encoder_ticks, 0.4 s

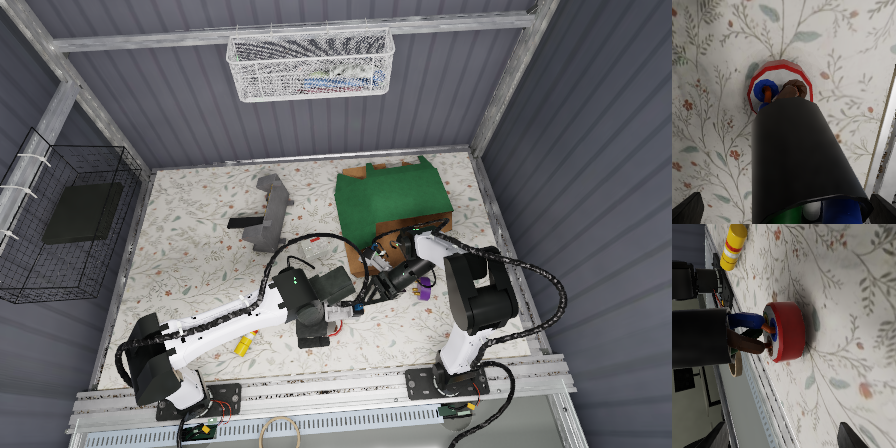R joints 10 103 55 -65 -57 -33, 198 -128 75, -35 79 -50, 31 -41 -86, 60. L joints -66 97 83 -70 -3 24, 145 6 131, 9 -7 -99, -100 -2 -9, 93. Camera -87 -37 962, 51 -2 -86, -7 -100 -1
2162,3219,2675,1313,1401,1672,60,1299,3154,2998,1250,2013,2319,93

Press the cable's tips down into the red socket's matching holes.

2162,3219,2675,1313,1401,1672,60,1289,3124,2958,1335,2002,2304,93
